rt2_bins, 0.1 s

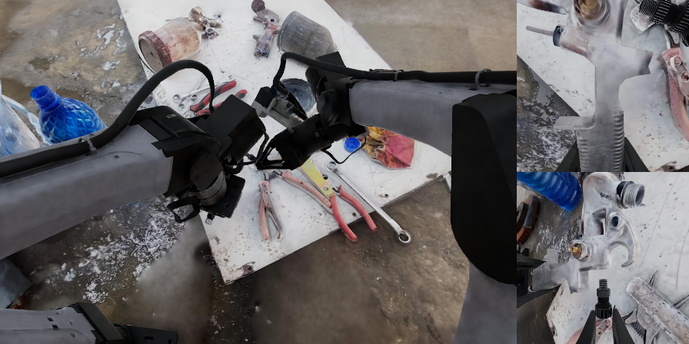R 335 40 60, -18 76 -62, 74 -31 -60, 13. L 252 121 68, 21 10 -97, -23 -96 -15, 35. Camera 54 -7 562, 46 10 -88, 11 -99 -5

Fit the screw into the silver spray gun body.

0 129 129 128 128 128 128 255 128 128 128 128 128 128 255
